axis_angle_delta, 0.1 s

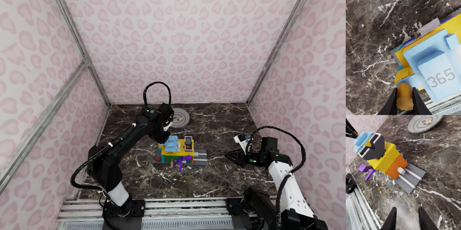R 204 -225 162, 44 72 -54, 57 -69 -45, 27. L 279 124 192, 15 -6 -99, -54 -84 -3, 22. Camera -140 64 874, 66 -1 -75, -2 -100 0

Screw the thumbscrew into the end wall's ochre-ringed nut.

right rotation: 0.04 -0.94 0.34 0.1; gripper: 2.8
left position: -0.4 0.1 -0.1; rotation: -0.06 0.03 -1.00 16.7; gripper: 2.0
